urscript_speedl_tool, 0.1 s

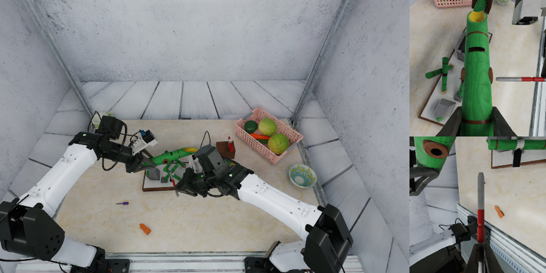R -93 663 336, -80 60 9, 60 80 0, 7. L -195 649 432, 70 69 17, 37 -14 -92, 34. Camera 881, 0 76 65, 100 0 0

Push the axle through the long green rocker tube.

speedl(in_tool([0.001, 0.014, 0.002, -0.07, -0.04, 0.03]), a=5) # right
rq_move(255) # right
speedl(in_tool([0.000, 0.000, 0.000, 0.00, 0.00, 0.00]), a=5) # left
rq_move(255) # left
